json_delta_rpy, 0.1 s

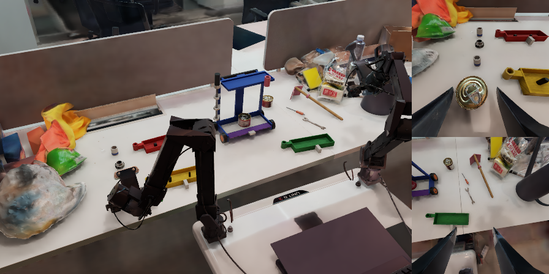R 214 -380 226, 57 -7 -82, -12 -99 0, 62. L 246 500 36, 87 0 -49, 1 -100 2, 76. Camera -663 619 930, 73 -32 -60, -40 -92 0

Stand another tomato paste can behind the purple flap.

{"right": {"grip": 0.70}, "left": {"position": {"x": 1.6, "y": 0.8, "z": -2.5}, "grip": 0.88}}
